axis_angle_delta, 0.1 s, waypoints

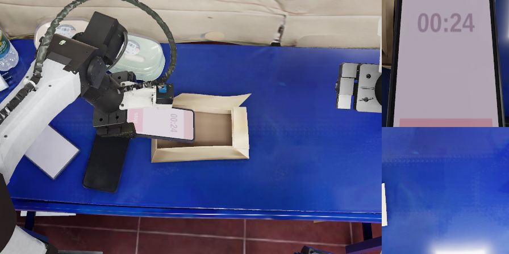R 274 -298 306, 44 -1 -90, -3 -100 0, 93. L 287 91 123, 0 -32 -95, -100 -5 1, 73. Camera -26 -35 917, 35 1 -94, 4 -100 0

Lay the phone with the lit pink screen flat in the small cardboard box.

right position: 0.0 0.0 0.0
left position: 0.1 -2.0 -2.0; rotation: -0.14 -0.73 0.67 1.2; gripper: 3.1
